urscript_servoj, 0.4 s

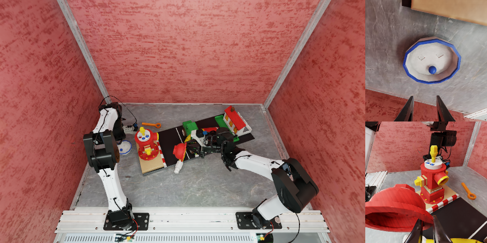R joints 33 90 46 30 -46 -10, 290 29 201, 18 97 -18, 98 -18 0, 13. L joints 12 123 106 -77 -11 70, 385 413 80, -11 17 -98, -85 -52 0, 29. Camera -119 58 886, 63 -1 -78, -1 -100 1
servoj([0.5775, 1.5742, 0.8039, 0.5198, -0.7984, -0.1741]) # right
rq_move(220) # right
servoj([0.2044, 2.1454, 1.8545, -1.3467, -0.1900, 1.2142]) # left
rq_move(175) # left

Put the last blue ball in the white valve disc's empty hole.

rq_move(255) # right
servoj([0.1960, 2.1551, 1.8242, -1.3447, -0.1789, 1.2225]) # left
rq_move(174) # left
